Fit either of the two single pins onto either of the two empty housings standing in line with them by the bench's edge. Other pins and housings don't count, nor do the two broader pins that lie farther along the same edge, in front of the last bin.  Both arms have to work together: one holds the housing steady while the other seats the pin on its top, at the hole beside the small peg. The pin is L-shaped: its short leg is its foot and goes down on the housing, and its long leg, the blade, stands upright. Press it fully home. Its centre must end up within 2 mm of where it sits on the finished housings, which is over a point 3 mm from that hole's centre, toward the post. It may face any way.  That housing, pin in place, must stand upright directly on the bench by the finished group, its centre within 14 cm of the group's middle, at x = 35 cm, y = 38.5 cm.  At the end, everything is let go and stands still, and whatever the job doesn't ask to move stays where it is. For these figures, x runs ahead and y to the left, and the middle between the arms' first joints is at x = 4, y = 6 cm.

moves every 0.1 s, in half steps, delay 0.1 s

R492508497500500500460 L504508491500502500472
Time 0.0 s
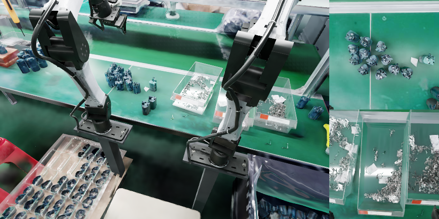C545 R580577401512589543596501471092 L450578443513589543594502467092

R484514495500502500460 L509516484501504498472
R468528489501504498460 L518532466504510498487
R452532484505506496471 L528536449508514496500
R454524481505506496483 L528528449508514496500
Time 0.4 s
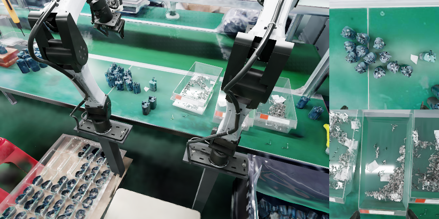C545 R575584400511590541596501471028 L452585439515590541593501464064

R456528479507510498500 L530530450509516494500
R453536483505512496500 L535540449508518493500
R447546478504512498500 L540548440505520494500
R465528484504512498500 L529530457505514494500
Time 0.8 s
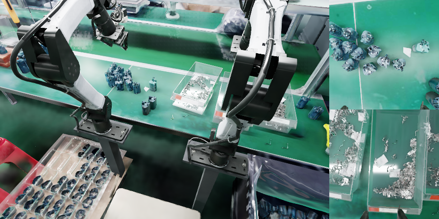C545 R567590397512590542596501471025 L456591431519588543590502457064

R468528483507514498500 L529530457506512492500
R461534486507514498500 L533538455506514492500
R451544479504514498500 L536550442505516494500
R471528486507516498500 L525532459505510494500
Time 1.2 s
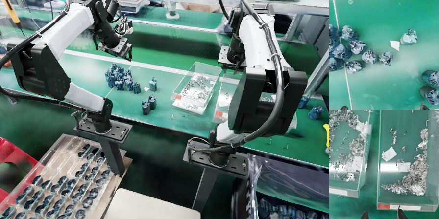C545 R559597394513590542595501469025 L461599423525587543586501448064

R471528488507518498500 L523534460504508495500
R464534488508516496500 L527540458506508495500
R453544483507516498500 L529550447506510495500
R472528487507518498500 L516534465505504496500
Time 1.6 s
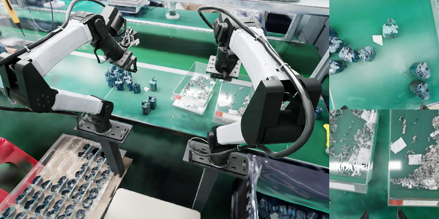C545 R549606391515590541595499468025 L467607413533585541579499438064

R473526490510520497500 L514534468505502496500
R467532490511518498500 L520540463505504496500
R456544485511518498500 L524552451505508496500
R473528492510518500500 L513534470505500496500
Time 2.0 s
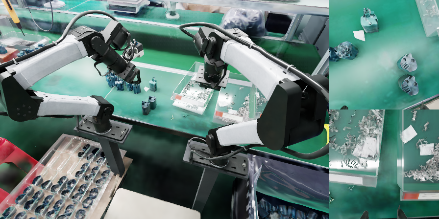C545 R542613388517590540594498465025 L472615405539584539572499431064

R470528493510520500500 L510530477505496496500
R462536494511520498500 L514530475508498496500
R450550487508518499500 L517538468508500496500
R451552489510520500500 L511530478508496493500
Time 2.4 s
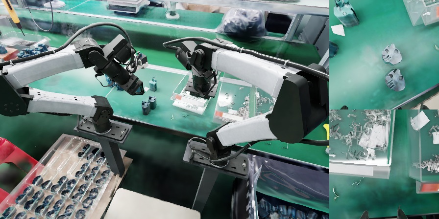C545 R535619385519590540593497462025 L475620399541583537568499426064

R453552490512522501500 L506518492508490493500
R456548492512520501500 L506510499508490493500
R468548499512518501500 L502502504506492495500
R478544506512516501500 L500498507505492496500
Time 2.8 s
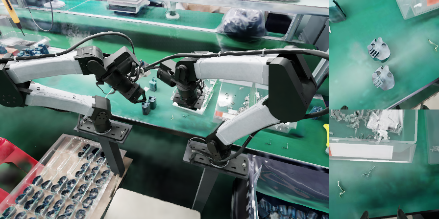C545 R525630383521589540590498457025 L477625395543582538567499426064

R487540508508512499500 L498494509505492496500
R492526507507508498500 L500496507505494496500
R500520510507506498500 L500496507504496498500
R505518514508504499500 L501496506
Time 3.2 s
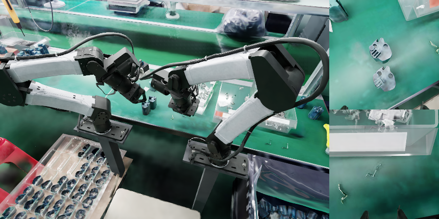C545 R523636383523589540588499452025 L476625395542582539568499427064

R508518513507502498500 L501496506
R510516513505502496500 L501496506
R509514514505500496500 L501496506
R510510513504500495500 L501496506
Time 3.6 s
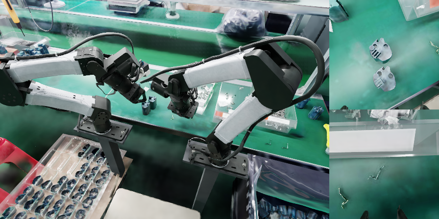C545 R523640384522588541588501452025 L476625395542582539568499427064

R512508511504500495500 L501496506
R510510513504500495500 L501496506
R512510511504498495500 L501496506
R508506509504498495500 L500498503
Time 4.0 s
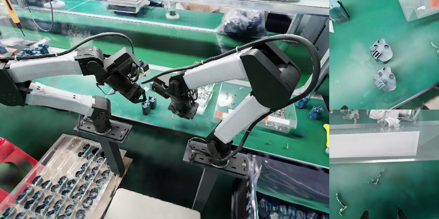C545 R524641385522588541587501451025 L476624396542582540569500427064

R508500506504498495500
R507498508504500495500
R507498508
R507498508
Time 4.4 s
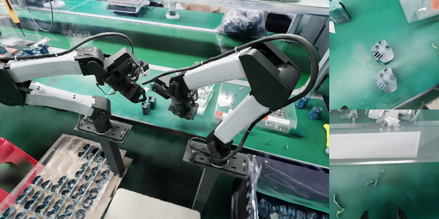C545 R524642385523588541588500452025 L476624396542581540569500428064

R506496509
R504496508
R505496506
R502496507
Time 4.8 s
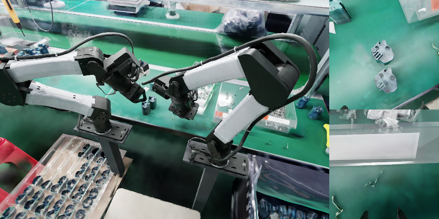C545 R524642385524588541588499452025 L476624396542581541569500428064

R502496507
R502496507
R502496507
R502496507
R502496507
R504496505
R502498504
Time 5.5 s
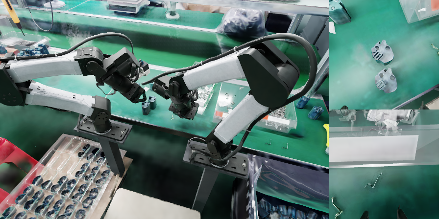C545 R525642386524588542588499452025 L476624396542581541569500428064

hold
hold
hold
R501500506 L502502501502498497500
R501502508499502502500 L502506501505494496500
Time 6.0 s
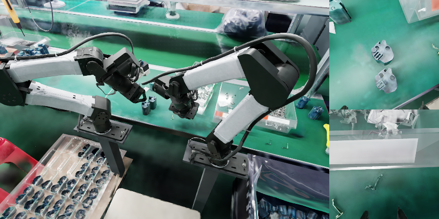C545 R525642386524587542588499452025 L477624396543581541569500428064

R507508518495506504500 L502514504510486493500
R509510524491508506500 L503520510517478488500
R507516528488510506500 L502526517523468482500
R498518529487508510500 L503526522528460479500
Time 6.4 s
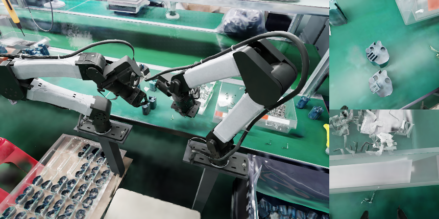C545 R528644389527588539585498447025 L478628395545577545570501429064

R489516524492504511500 L501526528531452476500
R482510521493502512500 L500524533534448475500
R478506516497498510500 L499524534533450472500
R479506512498498509500 L499522532536454469500
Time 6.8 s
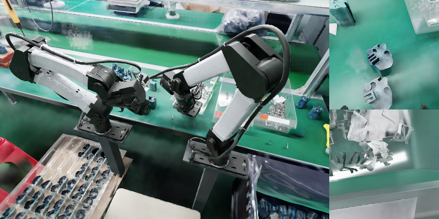C545 R530648392528590534582496443025 L480635396542566562581504441064

R480502510500498510500 L498526529533464472500
R484502505498500509500 L498526526530472473500
R486502505498500506500 L496514522523482480500
R488504503498498506500 L494510518518488486500
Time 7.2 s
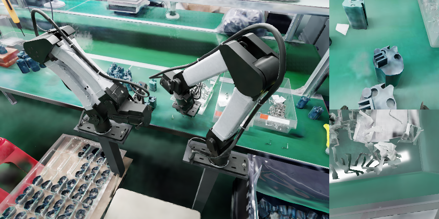C545 R529649393526590534582497444025 L481643399536550578590503457064

R488502503498498506500 L498510513516494489500
R489502502498500506500 L496516512515496494500
R490502500496500505500 L494512511514498498500
R490502500496500505500 L496510509513498500500
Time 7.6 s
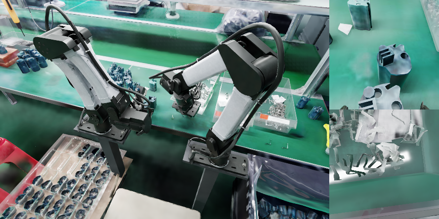C545 R529649393526590534583497444025 L481646400538544581591499459064

R490502500498500506500 L497510508512498501500
R489500502498500506500 L494510508512498501500
R488500499498500506500 L494508508512500501500
R488500499498500506500 L495506506510500500500
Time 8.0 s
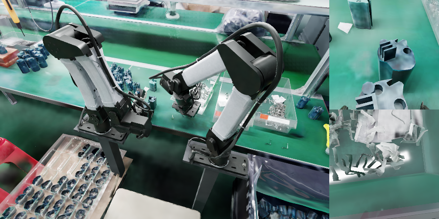C545 R529650394526590534583497444025 L481648400538541583591499459064

R488500499498500506500 L495502506509500502500
R488500499498500506500 L496500505508500503500
R488500499498500506500 L496498505506498502500
R488500499498500506500 L498498503506498502500
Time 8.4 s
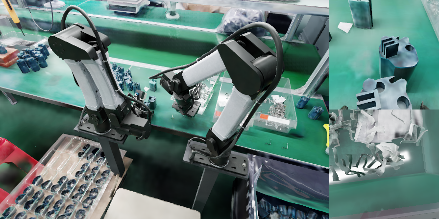C545 R529650393526590534583498444025 L481649400538540584591499459064

R490500500 L498496503
R492498501 L500496503
R493498502 L502494501
R495498504 L500494503
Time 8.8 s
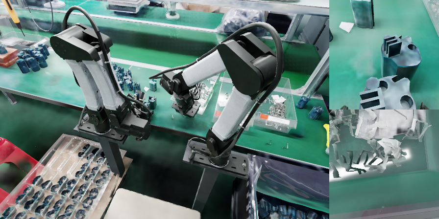C545 R528650393525591533583498444025 L481649401538539584591499460064

R495498504 L502494501
R495498504 L502496501
R495498504 L502496501
R496498502 L503494502
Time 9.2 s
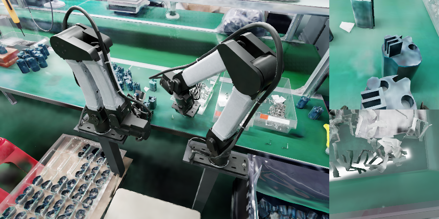C545 R528650393525591533583498444025 L481649401538539584591499460064

R495498504 L503494502
R496496505 L502494501
R498496503 L502494501
R495496504 L503494502
R495496504 L504494501
R496496505 L503494502
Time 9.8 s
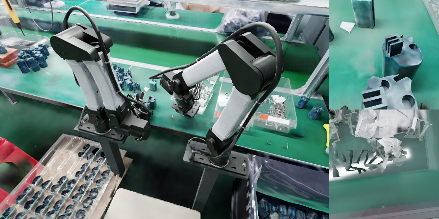C545 R528650393524591533583498444025 L480649401538539584591499460064

R496496505 L503494502
R496496505 L503494502
R496496505 L503494502
R496496505 L503494502
R496496505 L503496502
R496496505 L503496500
R496496505
R498496503 L506498499
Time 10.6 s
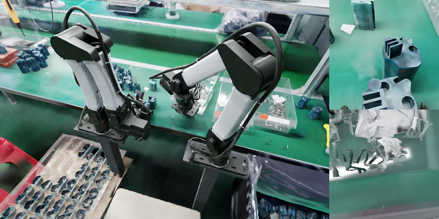C545 R528650393524591533583498444025 L480649401537538585591500459064

R498498503 L506498499
L503500500
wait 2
R499502502
hold
L504498498
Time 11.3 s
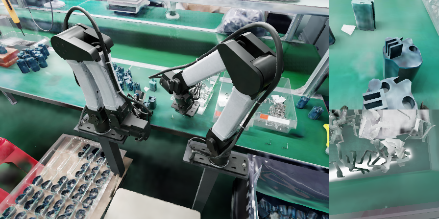C545 R527650394524591534583499444025 L480649401537538585591501459064

L504498498
R501514498
R501518498
R505520494
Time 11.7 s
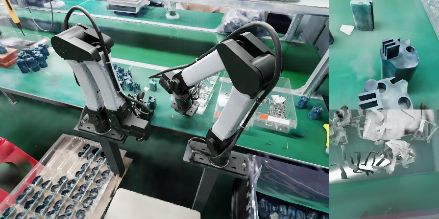C545 R527650395523591535583501444025 L481649401537538585591500459064

R510518487
R511520486495500496476
R512522484495500496476
R514520481494500495494
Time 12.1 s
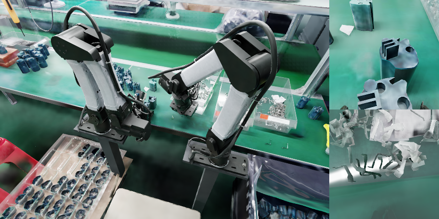C545 R526651396522591536583502444004 L481649401537538585591500459064

R516518479494500495500
R516518479494500495500
R516518479494500495500
R516518479494500495500
R516520479494500495500
R516518479494500495500
R516516479494500495500
R500500500500500500500
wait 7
R498490496502498501500 L500500500500502500482
R496480492504494501500 L500500500500500500482
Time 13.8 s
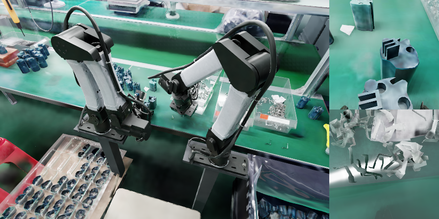C545 R525651396522591536583502444002 L481649401537538585591500460055

R489452484510488503500 L499500502499500502460
R485428476516482505500 L500500500500500500460
R486440485516484505500 L501500498500502500470
R486436492519482504500 L501500498500502500470
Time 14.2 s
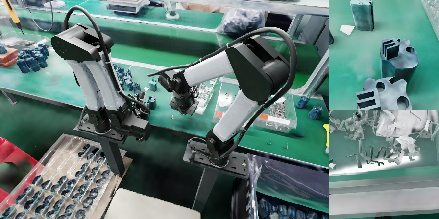C545 R523643394515589543586509449002 L481649401537538585591500460031

R487432490522478501500 L500500500499500502470
R485434494522478501500
R480432510528474503500 L500494500
R477430520529470502500 L503488500
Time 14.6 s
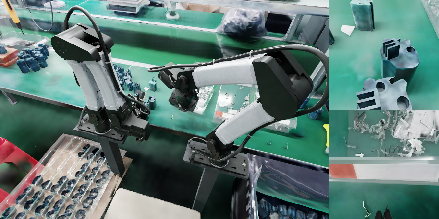C545 R521635392508585551590516459002 L480649401537538585591502460031

R470424530534464505500 L504472498
R467422535536460505500 L505458496
R467426535536458502500 L508444496
R469434532533458500500 L511436496496502492490
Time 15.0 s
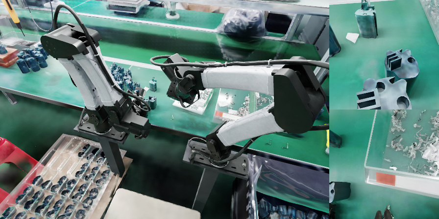C545 R515624398493575566593529476002 L480643401536538585591504460031

R471442528528458499500 L511432496494502491490
R471446526528456499500 L510432497498504493490
R469448522528454499500 L510438503496512495490
R466452519528454499500 L510444507498520496490
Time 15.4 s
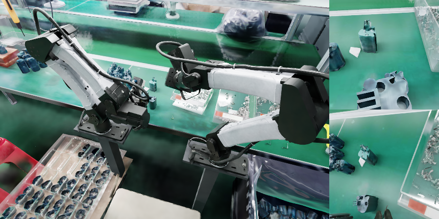C545 R510612405477560577593537500002 L481632401539538584591499459031

R462458517528454499500 L505452514502532501490
R461460516528452499500 L500470517506544512490
R460462513527452498500 L498490519510556523490
R458466513527452498500 L509498512514566531490
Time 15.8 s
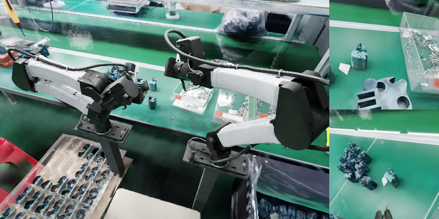C545 R505600412460542582589538523001 L480620406551532580586480453031

R455464514527450500500 L528500499512578531490
R465480504517462498500 L545508476508574529490
R473496490508472496500 L558510456504570518490
R481496486504482498500 L553500452504556505490
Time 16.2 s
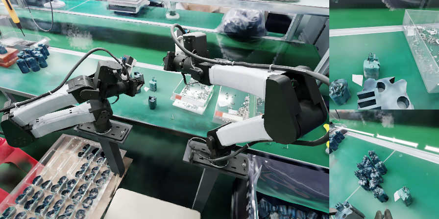C545 R500595416445532577582535544001 L478620411560538570577493437031

R490494490504490498500 L538494466503538500490
R495496494503494500500 L524492478502524497490
R496496495503494500500 L518490483504516495490
R496496495 L515490486504514495490
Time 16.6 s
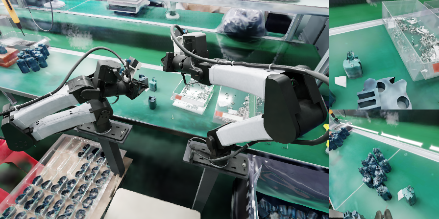C545 R499595415443532576581535547001 L480620409566539564571495430031

R496496495 L513490490504512495490
R498496496 L514490488502512494490
R498496496 L514490488502512494490
R498496496 L513490490502512494490
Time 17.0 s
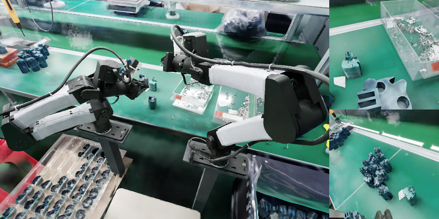C545 R499595415442532575581535547001 L481620408567539563570495429031

R498496496 L513490490502510494490
R498496496 L513490490502510494490
R498496496 L513490490502510494490
R498496496 L513490490502510494490
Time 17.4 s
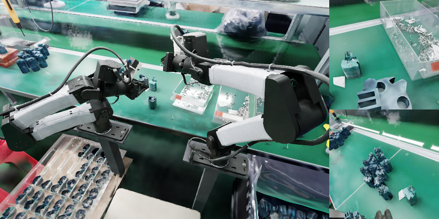C545 R499595415442532575581535548001 L481620408567539563570495429031

R498496496 L513490490502510494490
R500496497 L513490490502510494490
L513490490502510494490
L513490490502510494490
